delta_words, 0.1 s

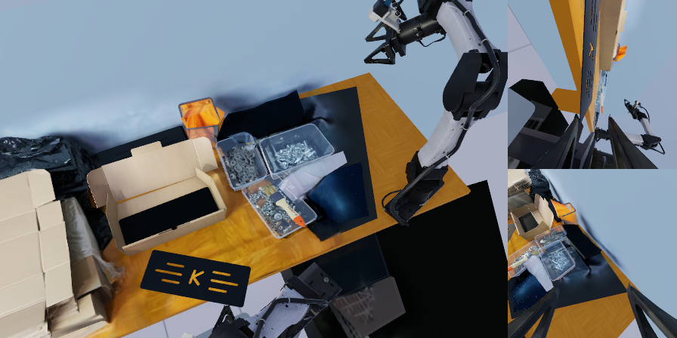R 318 716 899, -77 62 17, 23 2 97, 91. L -62 971 252, -5 21 98, -4 -98 20, 39. Camera 999, 0 82 57, 100 0 0

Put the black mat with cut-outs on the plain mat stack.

R open 1 L left 5 down 2 near 3 ccw 1 tipleft 1 open 1
